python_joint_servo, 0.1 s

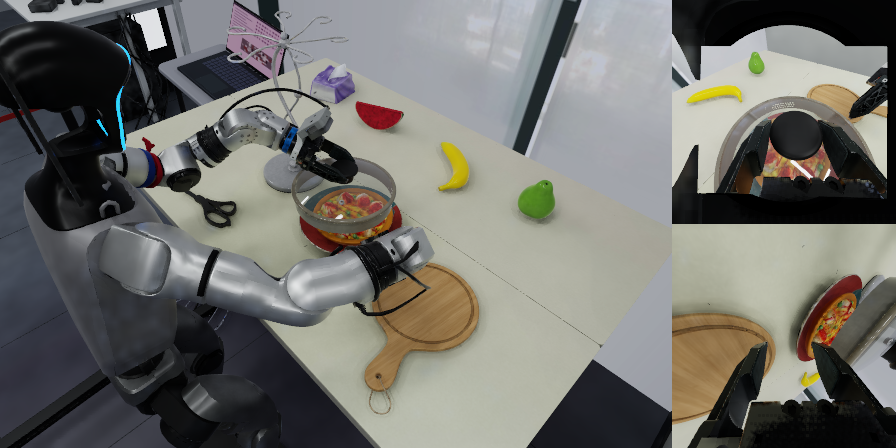R joints -61 -59 28 47 -76 -84 4, 323 -210 67, 29 50 -82, 17 81 56, 50. L joints -65 15 -16 17 -13 50 -39, 404 -58 150, 47 -79 -38, -86 -51 1, 55. Camera -75 -530 666, 49 51 -70, 72 -69 0
right.servo_j([-1.063, -1.038, 0.494, 0.823, -1.334, -1.461, 0.062])
right.gripper.move(0.050)
left.servo_j([-1.126, 0.265, -0.272, 0.294, -0.232, 0.865, -0.682])
left.gripper.move(0.055)

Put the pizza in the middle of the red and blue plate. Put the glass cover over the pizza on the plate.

right.servo_j([-1.167, -1.144, 0.742, 0.731, -1.552, -1.481, -0.202])
right.gripper.move(0.051)
left.servo_j([-1.105, 0.202, -0.297, 0.410, -0.200, 0.724, -0.640])
left.gripper.move(0.014)
